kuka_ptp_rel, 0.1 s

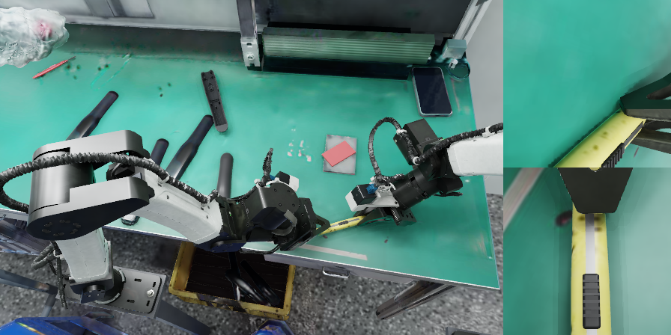R joints 29 113 57 -32 -45 -86, 221 -109 13, -31 63 -71, 90 43 -1, 14. L joints -65 109 39 35 0 -90, 190 -35 33, 35 -74 -58, 25 -52 82, 0. Camera -83 -2 717, 48 17 -86, 19 -98 -9

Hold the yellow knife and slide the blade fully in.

R: GRIP(0.0)
L: PTP_REL {A1 -0.03, A2 -0.07, A3 -0.02, A4 -0.01, A5 -0.03, A6 -0.02}
